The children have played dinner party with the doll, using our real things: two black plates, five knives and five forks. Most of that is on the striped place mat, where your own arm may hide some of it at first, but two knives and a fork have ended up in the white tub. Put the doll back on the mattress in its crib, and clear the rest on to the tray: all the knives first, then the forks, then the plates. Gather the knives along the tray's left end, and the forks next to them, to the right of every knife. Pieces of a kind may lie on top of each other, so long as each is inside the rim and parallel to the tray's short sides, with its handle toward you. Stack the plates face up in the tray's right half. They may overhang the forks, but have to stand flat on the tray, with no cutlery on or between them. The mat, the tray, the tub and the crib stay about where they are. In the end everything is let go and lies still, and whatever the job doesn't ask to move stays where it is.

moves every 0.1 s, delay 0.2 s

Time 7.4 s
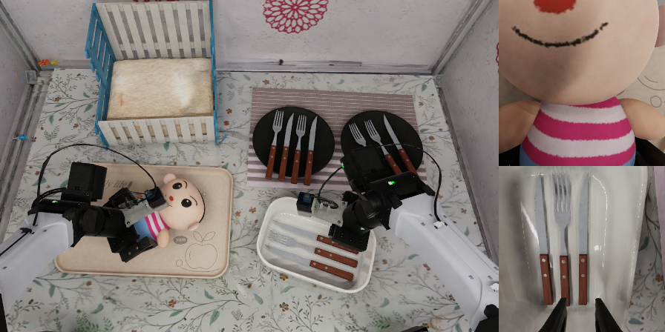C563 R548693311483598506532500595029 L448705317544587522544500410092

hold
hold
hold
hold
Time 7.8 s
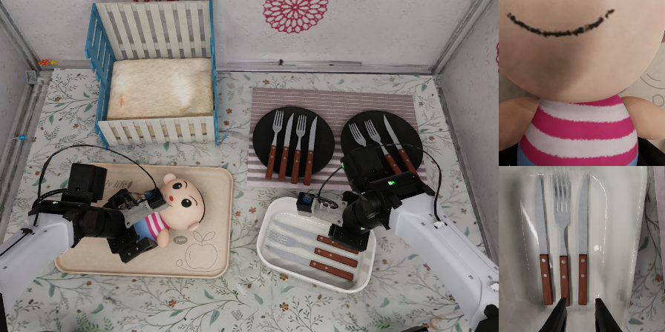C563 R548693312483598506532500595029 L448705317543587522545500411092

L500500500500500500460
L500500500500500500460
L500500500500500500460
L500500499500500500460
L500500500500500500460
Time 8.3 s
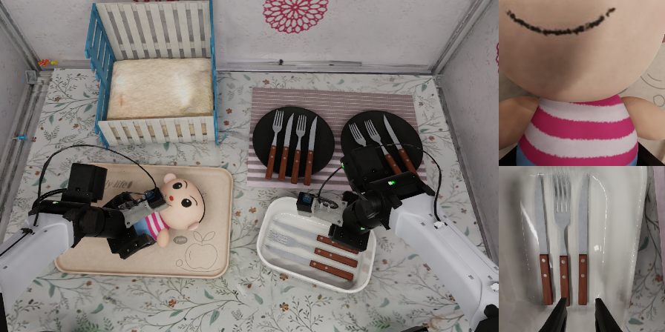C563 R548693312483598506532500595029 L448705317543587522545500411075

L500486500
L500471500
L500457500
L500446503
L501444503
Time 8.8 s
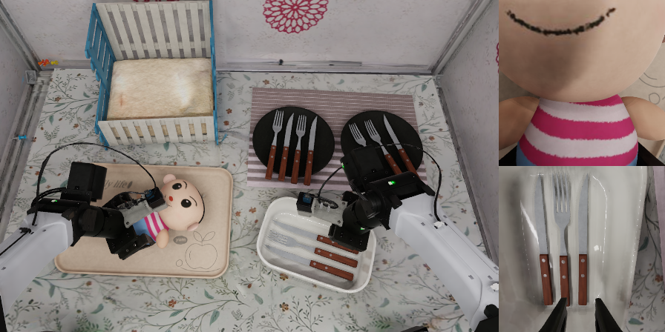C563 R548693312483598506532500595029 L448703317543588521545499411075

L500449506
L499452509500499499490
L499453514501498499490
L499468509
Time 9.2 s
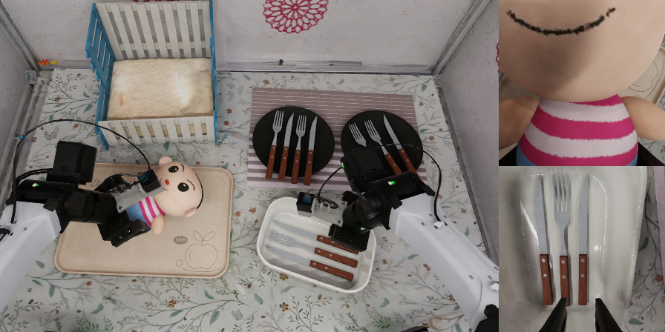C563 R548693312483598506532500595029 L448687320543587524545502411075

L497478517500496499490
L495484526500495498490
L495480539502493498490
L496481532504495498490
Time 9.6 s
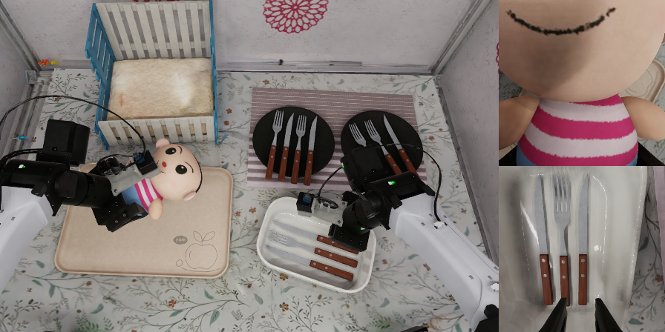C563 R548693312483598506532500595029 L448679325543587525547502412075

L497483534505494498490
L496486538506494498490
L495486549507493498490
L495487540507494498490
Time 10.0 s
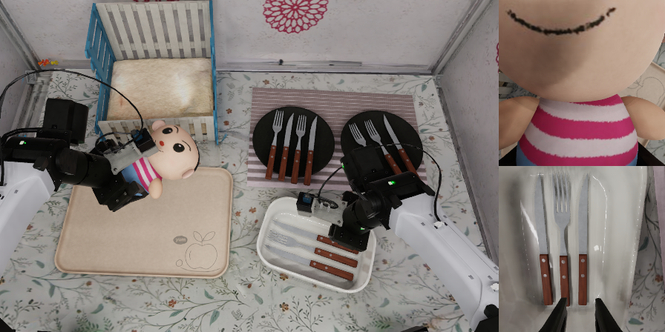C563 R548693312483598506532500595029 L447676334542586527552502414075

L495485541508494498490
L495484543509493498490
L495483553510493498490
L495485543509494498490
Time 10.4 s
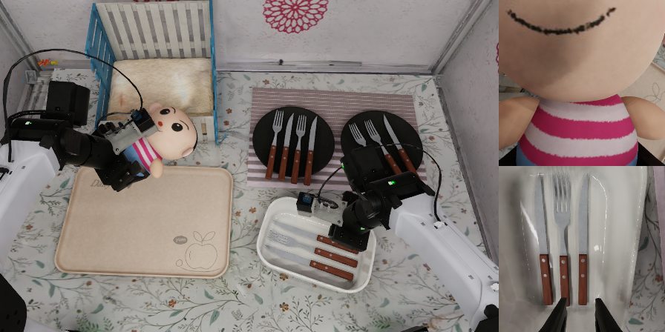C563 R548693312483598506532500595029 L446676345541586531557503418075

L495485543508494498490
L494484545508493498490
L494483553509492498490
L494485542508494498490
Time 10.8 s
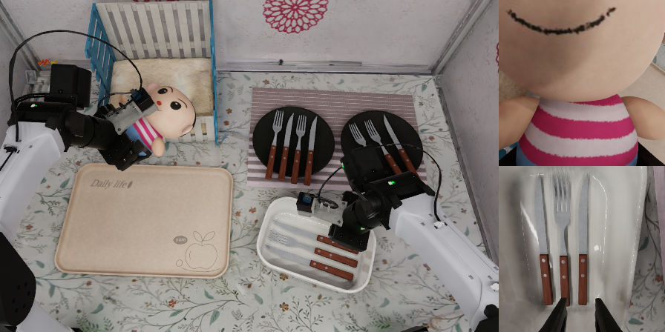C563 R548693312483598506532500595029 L446676355540584536561505421075

L494486541508493498490
L494484544509493498490
L493482553510492498490
L494484543509494498490
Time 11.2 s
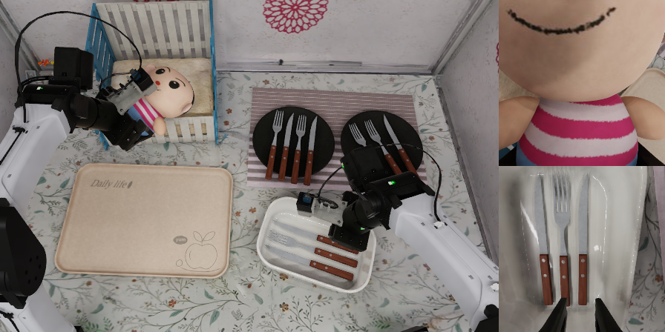C563 R548693312483598506532500595029 L445675368539582542566507425075

L493486542508494498490
L492487544508493498490
L492486551508492498490
L492498549506492499490
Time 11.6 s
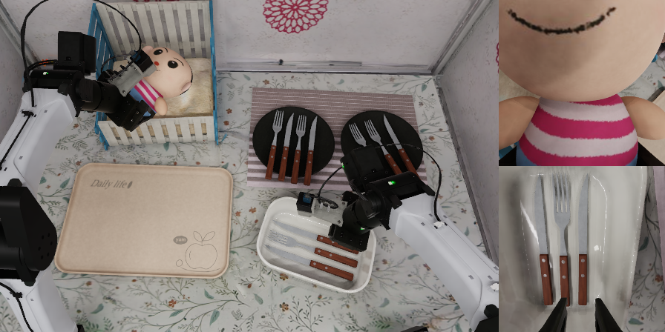C563 R548693312483598506532500595029 L444674381538579548570509429075

L493509544503493499490
L493509529501495500490
R500513501 L495513519500496500490
R500525503 L496513512499497501490
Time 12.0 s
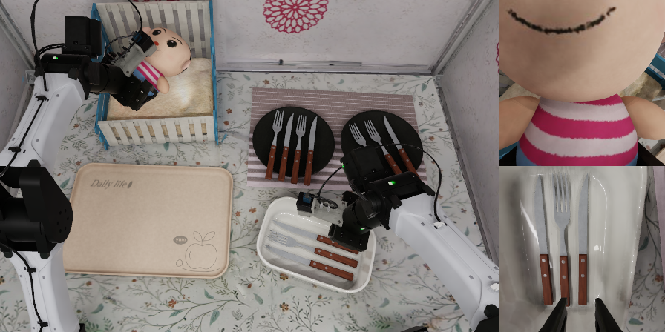C563 R548693312483598506532500595029 L443677395535577553575511434075

R500524502 L496505510
R499524505 L497506511501499500490
R497519508503500501500 L498506510501500500490
R498520507 L499506510501500500490
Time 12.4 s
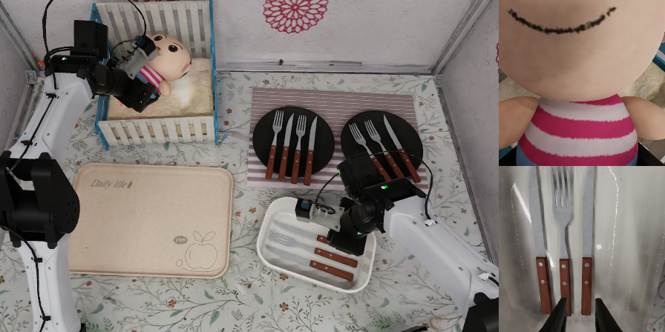C563 R549700310483599504532502595029 L443684397533580550576508436075

R498519506 L499505509
R498512506 L499500508
R498509506 L499497508503500500490
R499508505 L499498508503500500490
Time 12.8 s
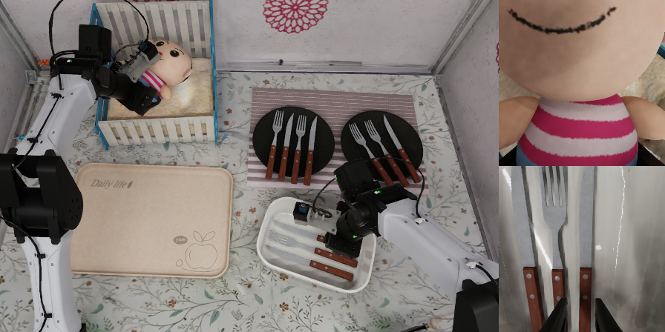C563 R548706311483598505532501595029 L443689397533581548576507435075

R499510503 L499500509502500500490
R499511501 L499501509
R499510501 L499501509
R500510502 L499501508502500501490
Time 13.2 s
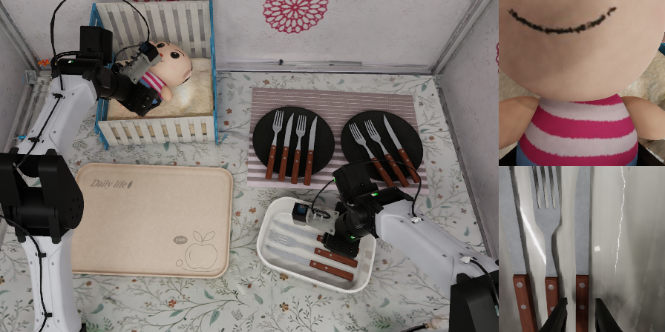C563 R548709312483598506532500595029 L443690398533582547576506435075

R500507502 L499500508
R499504502 L499499508
R499501502 L499499506
L498499506
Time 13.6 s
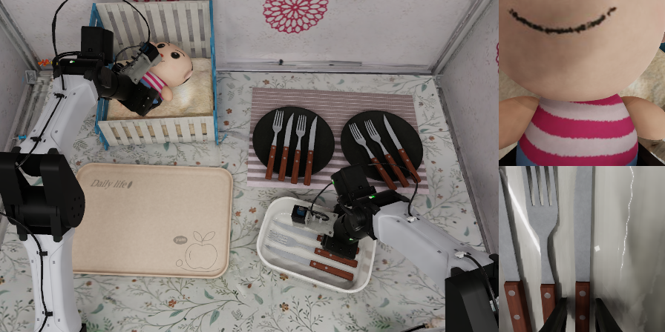C563 R548712312483598506532500595029 L443691398533582547576506435075

L498499506
L498499506
L499499505
L499499504
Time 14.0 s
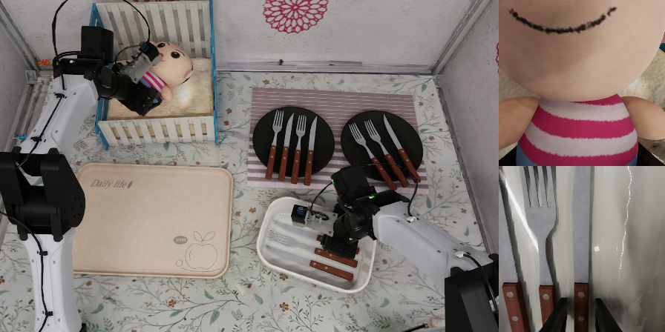C563 R548712312483598507532499595029 L442691399533582547576506436075

L499499502
hold
hold
hold
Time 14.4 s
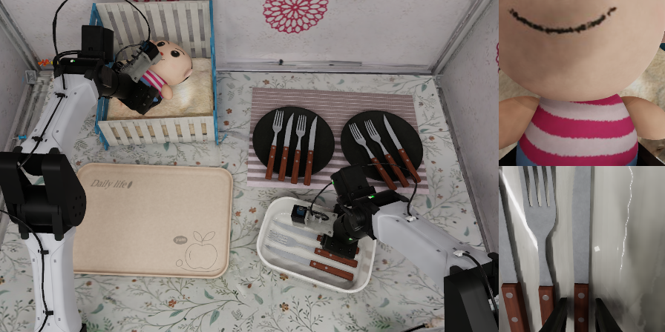C563 R548712312483598506532500595029 L442691399533581548576507436075

R500500501500500500471 L500499501500500500518
R500500501500500500471 L500499501500500500518
R500500501500500500488 L500499501500500500516
R500500500500500500488
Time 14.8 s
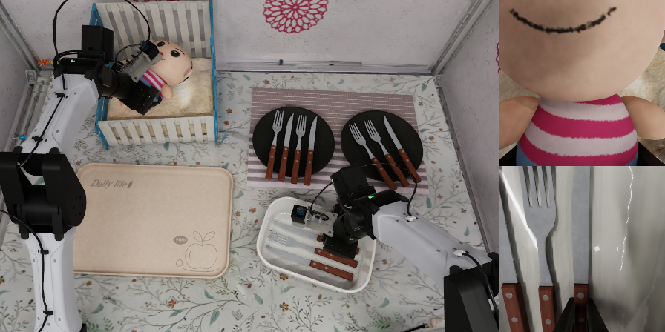C563 R548712312483598506532500595013 L442691400533581548576507436084

R500500500500500500488
hold
R501485498 L496489492
R501471496 L491479484
